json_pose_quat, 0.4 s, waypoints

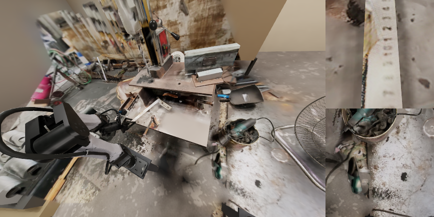R 277 -357 300, 46 -1 -89, 1 -100 1, 92. L 210 434 42, 74 -31 -59, -39 -92 -1, 25. Camera 53 3 549, 49 41 -77, 42 -88 -21
{"right": {"position": [0.277, -0.357, 0.300], "rotation": [0.005, 0.972, 0.006, 0.235], "gripper": 0.092}, "left": {"position": [0.210, 0.434, 0.042], "rotation": [0.088, 0.873, -0.181, 0.445], "gripper": 0.025}}

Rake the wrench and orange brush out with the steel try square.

{"left": {"position": [0.262, 0.419, 0.067], "rotation": [0.094, 0.882, -0.038, 0.461], "gripper": 0.000}}
